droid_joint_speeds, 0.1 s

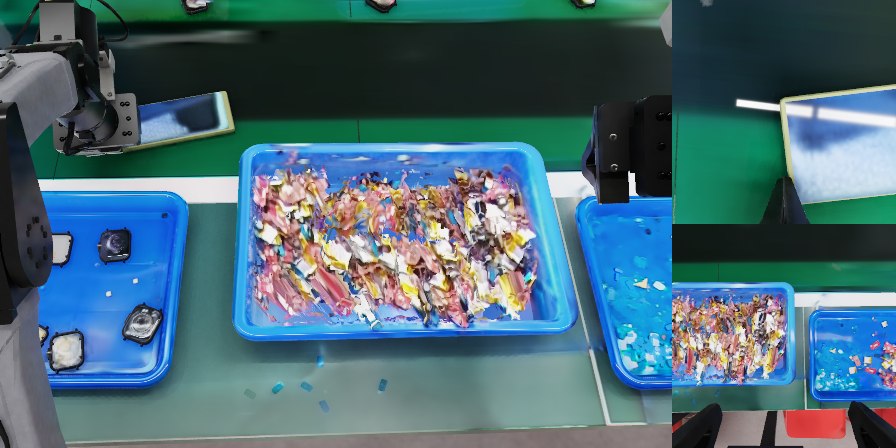R joints -13 77 99 -84 -5 -13, 277 -262 318, 48 -1 -88, 1 -100 2, 92. L joints 7 132 99 -35 0 -1, 519 277 9, 36 4 -93, 12 -99 0, 0. Camera 0 1 715, 48 -3 -88, -1 -100 3

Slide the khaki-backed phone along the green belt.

[0.00, 0.00, 0.00, 0.00, 0.00, 0.00, 0.00, -0.12, 0.00, 0.00, 0.00, -0.06, -0.02, 1.00]
